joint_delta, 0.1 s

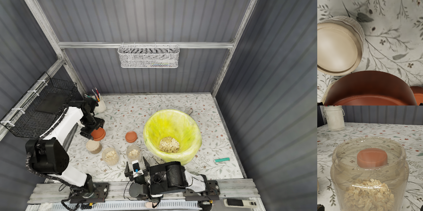R joints 94 126 38 72 77 16, 136 58 66, 95 29 -8, 29 -96 -2, 93. L joints -2 92 80 -78 0 -67, 283 297 153, -1 0 -100, 91 -42 -1, 84. Camera -130 -71 883, 65 -1 -76, -2 -100 0

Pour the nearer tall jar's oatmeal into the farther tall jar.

R460558570485517484501 L500500500500500500486
